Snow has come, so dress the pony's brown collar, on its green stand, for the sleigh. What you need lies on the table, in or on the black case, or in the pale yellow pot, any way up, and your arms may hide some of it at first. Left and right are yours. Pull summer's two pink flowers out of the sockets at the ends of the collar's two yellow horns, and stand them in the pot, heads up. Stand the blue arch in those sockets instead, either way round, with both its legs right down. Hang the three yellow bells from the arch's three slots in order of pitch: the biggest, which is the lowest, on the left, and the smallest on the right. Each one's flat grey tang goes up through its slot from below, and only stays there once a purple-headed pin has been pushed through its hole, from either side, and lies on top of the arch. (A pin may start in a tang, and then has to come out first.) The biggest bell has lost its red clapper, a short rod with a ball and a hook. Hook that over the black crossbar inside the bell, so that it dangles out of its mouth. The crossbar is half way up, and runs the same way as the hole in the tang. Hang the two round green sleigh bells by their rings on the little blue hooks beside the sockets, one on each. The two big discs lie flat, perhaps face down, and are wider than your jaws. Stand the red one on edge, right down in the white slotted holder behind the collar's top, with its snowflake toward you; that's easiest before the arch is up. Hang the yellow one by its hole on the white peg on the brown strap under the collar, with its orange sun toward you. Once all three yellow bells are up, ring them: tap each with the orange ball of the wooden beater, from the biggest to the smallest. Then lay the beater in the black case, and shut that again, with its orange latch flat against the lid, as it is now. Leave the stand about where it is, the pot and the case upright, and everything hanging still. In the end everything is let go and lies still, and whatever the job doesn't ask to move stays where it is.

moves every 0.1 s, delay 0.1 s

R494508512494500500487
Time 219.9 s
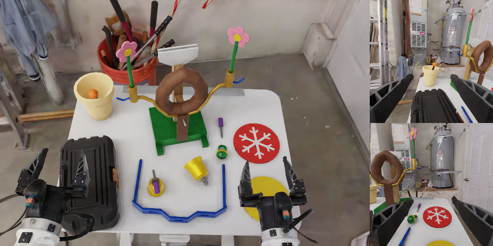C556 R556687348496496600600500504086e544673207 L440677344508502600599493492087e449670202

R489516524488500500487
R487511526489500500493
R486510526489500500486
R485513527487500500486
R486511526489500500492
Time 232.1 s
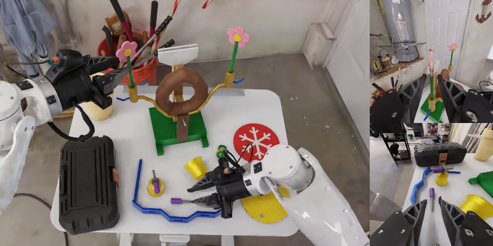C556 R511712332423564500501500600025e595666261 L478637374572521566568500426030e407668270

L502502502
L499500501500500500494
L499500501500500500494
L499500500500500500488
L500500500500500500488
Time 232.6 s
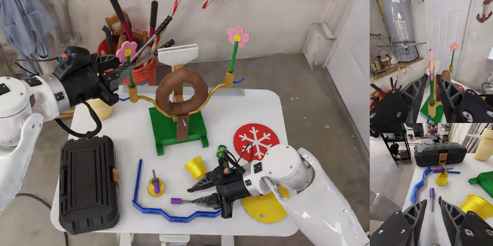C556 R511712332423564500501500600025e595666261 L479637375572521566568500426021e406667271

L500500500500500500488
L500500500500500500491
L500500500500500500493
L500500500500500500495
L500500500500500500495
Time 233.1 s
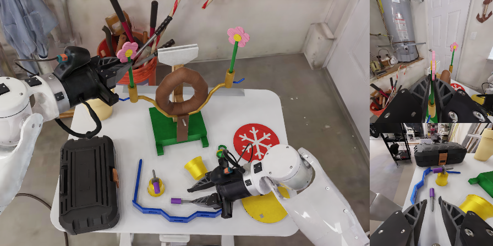C556 R511712332423564500501500600025e595666261 L479637375572521566568500426008e406666272

L500500500500500500495
L500487500500500500504
L500473500
L500463500
L500463500e494484518
L500478501e493488509
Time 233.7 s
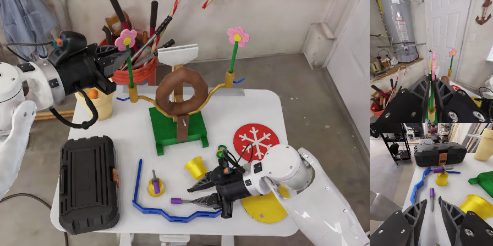C556 R511712332423564500501500600025e595666261 L479625374572521566567499426008e407664277

L499494501
hold
hold
hold
L490509509499496499500
L481517517497493498500
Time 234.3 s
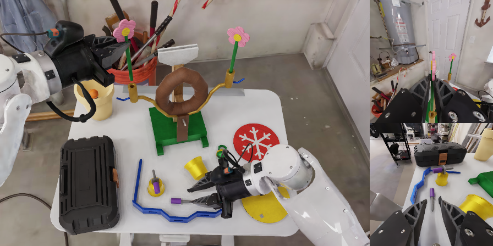C556 R511712332423564500501500600025e595666261 L477624376571521567569499427008e404661278

L477522520495492498500
L485512512497495499500e488493494
L485512513498495499500e485491493
L480518518497493499500
L478523520495492498500
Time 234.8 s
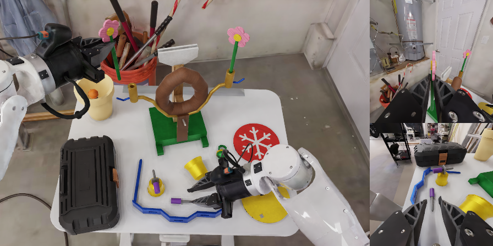C556 R511712332423564500501500600025e595666261 L467633384563523574577493436008e401660275

L486514512497495499500
L485512512498495499500e492494497
L480517517497493498500e491493497
L477523520495492499500
L487514512497495499500
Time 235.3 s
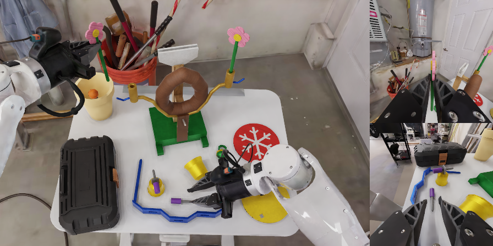C556 R511712332423564500501500600025e595666261 L457642392555527579583487446008e400660274

L486512512498495498500
L481517517497493498500
L476522520495492498500e499497502
L486513512497495499500e496495502
L485513513498495500500
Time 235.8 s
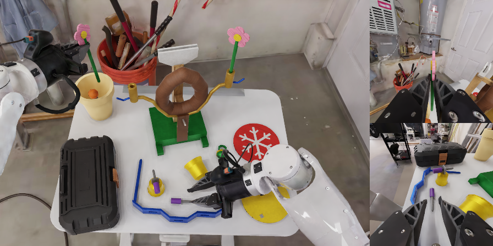C556 R511712332423564500501500600025e595666261 L449650399547530583588482456008e401660275

L482517517497494498500
L477522520496492498500
L486513512498495499500
L489516510498496499500
L486523513497495499500
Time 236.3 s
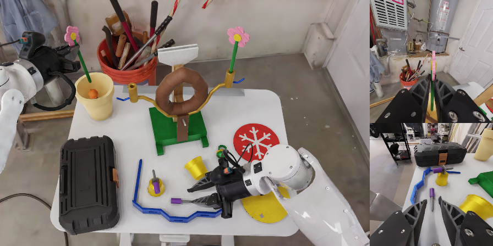C556 R511712332423564500501500600025e595666261 L440657406540532586591478466008e402660276

L487525511497495499500
L493526506
L499533502
L501534499
L501529499
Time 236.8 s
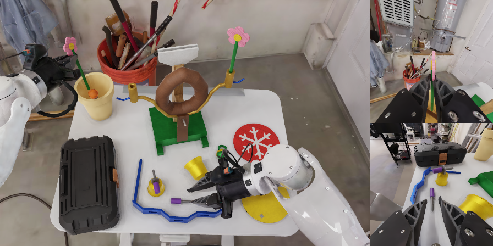C556 R511712332423564500501500600025e595666261 L437672409536533587593477470008e404662276

L500525500
L501524499
L501519499
L501511499
L501509499
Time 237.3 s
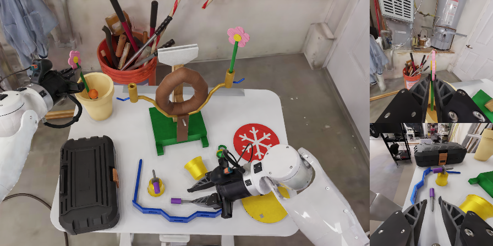C556 R511712332423564500501500600025e595666261 L436681409536534587593477471008e405664275

L501509500
L502511499
L501509499
L501508499
L501509499
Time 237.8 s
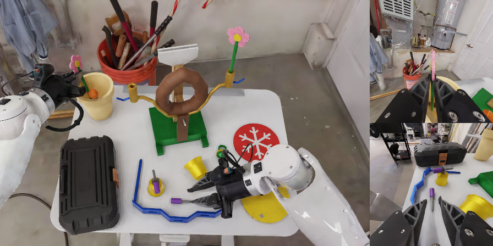C556 R511712332423564500501500600025e595666261 L436685409536533587593477471008e406665274

L502509499
L501506499
L501502500
hold
hold
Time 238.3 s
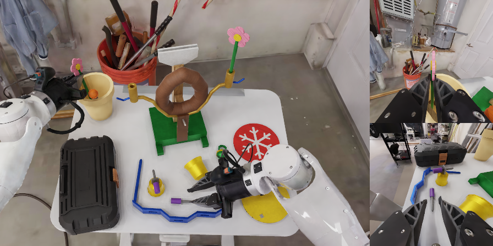C556 R511712332423564500501500600025e595666261 L436687409536534587593477471008e406665274

hold
hold
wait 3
L500500500500500500520
L500500499500500500520
L500500499500500500513
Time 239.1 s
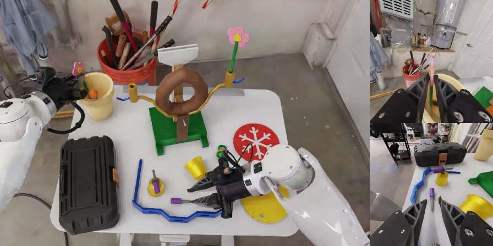C556 R511712332423564500501500600025e595666261 L437687409536534587593477470025e406665274

hold
hold
hold
L494493489
L490487479
L488484476
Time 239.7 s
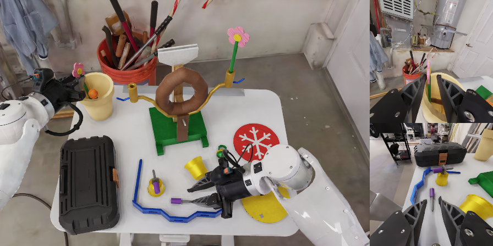C556 R511712332423564500501500600025e595666261 L435685405536534587593476471027e404665271

L490483475
L500470477500501501500
L511457480501503502500
L517449482503504502500
L516451483502503503500
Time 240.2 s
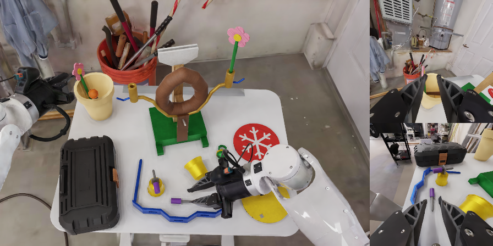C556 R511712332423564500501500600025e595666261 L436668393538534586592478468027e398662263

L521456484501503503500e500498503
L524458486502504502500e501498507
L531463488502505502500
L534469489501505503500
L538478491501505503500
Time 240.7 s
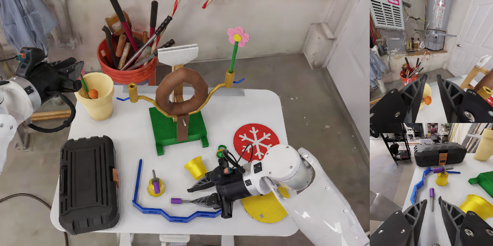C556 R511712332423564500501500600025e595666261 L450649386542536583591483461027e397660267

L536484494501505503500e499490517
L534488495500505502500e495486516
L531491496500504503500
L535494496500505503500
L538493496500505503500
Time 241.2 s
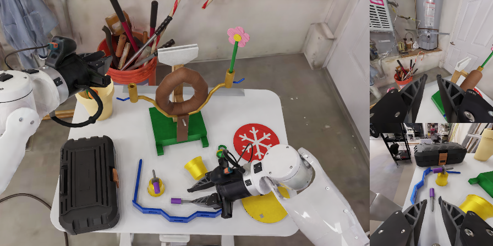C556 R511712332423564500501500600025e595666261 L468644384547538580588488454027e400658276

L536493497500504503500e505489521
L537492496501505502500e502485521
L534494497501505503500
L536494496500505503500
L535494497499504503500
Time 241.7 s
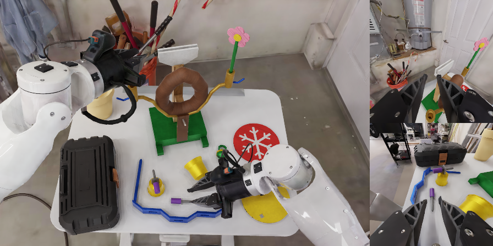C556 R511712332423564500501500600025e595666261 L486640383552540576584492447027e406655287

L536493497500504502500e511485522
L536494497500505503500e507481522
L533495498500504504500
L535494497500504503500
L535494497500505503500e515484520
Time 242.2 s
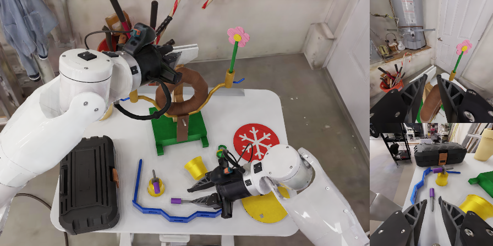C556 R511712332423564500501500600025e595666261 L505637382555543571580496440027e414650298

L535493497500505503500e513479520
L530494498500504503500
L520497498
L515498500500501502500e503483510
L517498499500502502500e502478511
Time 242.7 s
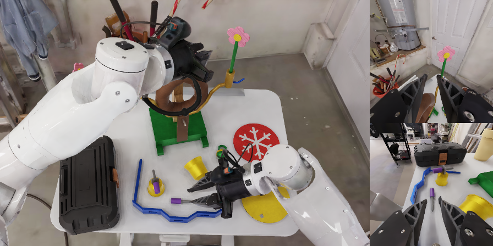C556 R511712332423564500501500600025e595666261 L519635381559545567576497435027e420643305

L515497500
L513499499500502501500
L511498499e500483507
L508498500e497479506
L505499501500501502500
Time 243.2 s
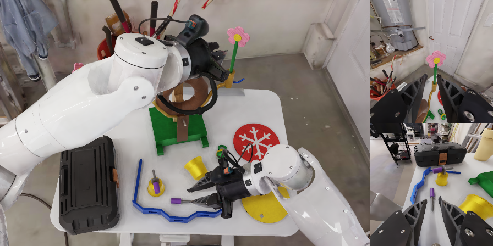C556 R511712332423564500501500600025e595666261 L526633380560546566574498433027e422636309

L506500500
L508499499
L507499499500501501500e500484504
L503500500e497485503
L499499502
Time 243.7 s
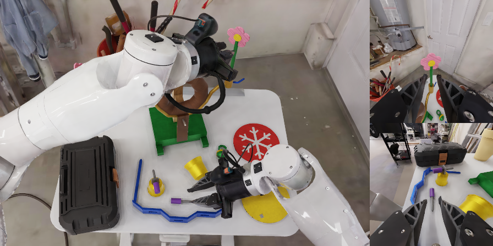C556 R511712332423564500501500600025e595666261 L528633380560547565573499432027e423631311

hold
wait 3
L507506507
L513512513
L515515516500499500500
L515514517
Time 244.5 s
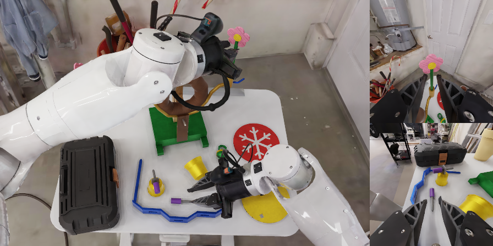C556 R511712332423564500501500600025e595666261 L533636385560546565574500432027e425630312

L509509510e508495504
L501503504e501494502
L499499501500499501494
L499501500500499500494
L500500500500500500488
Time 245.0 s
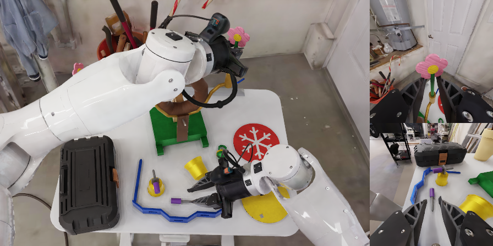C556 R511712332423564500501500600025e595666261 L535638387559547566574500433022e428629313

L500501500500500500488
L500501500500500500490
L500500500500500500492
L500500500500500500494
L500500500500500500495
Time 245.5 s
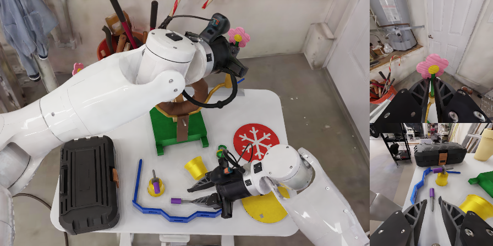C556 R511712332423564500501500600025e595666261 L535638388559547565574500433008e428628313

L500500500500500500495
L500500500500500500495
L500486500500500500504
L500472500
L501462500
L500464501
L500478501
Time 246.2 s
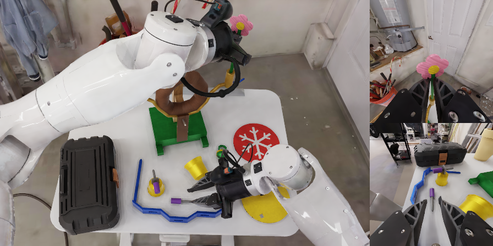C556 R511712332423564500501500600025e595666261 L535627387559548565574500433009e429625314

L500491501e499491501
Le498494500
L499499501
hold
hold
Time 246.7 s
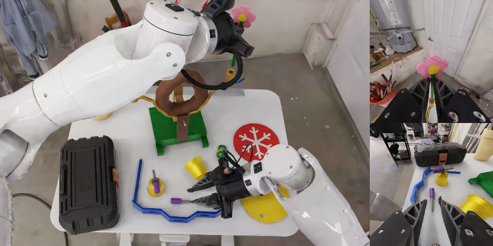C556 R511712332423564500501500600025e595666261 L535625387559547565574500433009e428619314

hold
L487479499
L475459498499500501500
L470447499
L472452498500499501500e482464494
L468464501499499501500e479465491
L465472504499499502500
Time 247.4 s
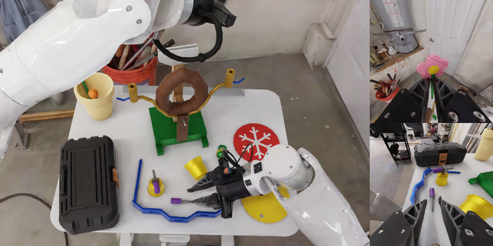C556 R511712332423564500501500600025e595666261 L521604386559549564574499433009e421610312

L464488507498499503500
L466493508
L472498507499499501500e481487488
L473504507498499501500e481486488
L470509509498499503500
